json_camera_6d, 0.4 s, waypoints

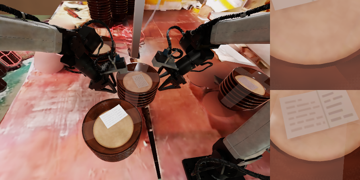R 97 -30 494, -73 52 45, -14 -75 65, 60. L -83 -10 487, 58 54 62, 4 73 -68, 33. Camera 465, 7 -63 -78
{"right": {"position": [0.097, -0.030, 0.494], "rotation": [-0.673, -0.408, -0.617, -0.139, -0.750, 0.647], "gripper": 0.060}, "left": {"position": [-0.083, -0.010, 0.487], "rotation": [0.816, -0.418, -0.399, 0.044, 0.734, -0.678], "gripper": 0.033}}

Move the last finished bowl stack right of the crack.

{"right": {"position": [0.094, -0.038, 0.491], "rotation": [-0.676, -0.380, -0.631, -0.144, -0.772, 0.619], "gripper": 0.061}, "left": {"position": [-0.083, -0.020, 0.485], "rotation": [0.789, -0.415, -0.452, 0.032, 0.763, -0.645], "gripper": 0.032}}
